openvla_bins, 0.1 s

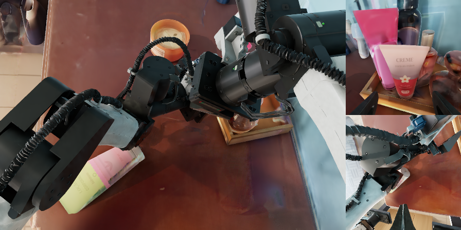R 37 -19 571, -50 22 84, 84 34 41, 0. L 86 -66 791, 81 -27 52, 48 82 -31, 74. Camera 699, 15 -48 -86

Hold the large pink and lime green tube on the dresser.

128 128 128 128 128 128 0 119 131 122 125 124 128 245
